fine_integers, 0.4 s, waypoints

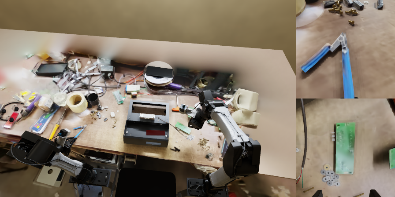R 315 -217 116, 9 23 -97, 90 -43 -1, 50. L 185 456 20, 76 -37 -53, -43 -90 1, 9. Camera -97 11 971, 54 3 -84, 9 -100 2
31544,-21687,11595,-25210,-15948,-3059,4968,18479,45617,2041,25028,-5583,13899,924

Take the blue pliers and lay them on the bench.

31428,-21766,11560,-25338,-15893,-3022,5038,18559,45813,2248,25074,-5639,13962,0
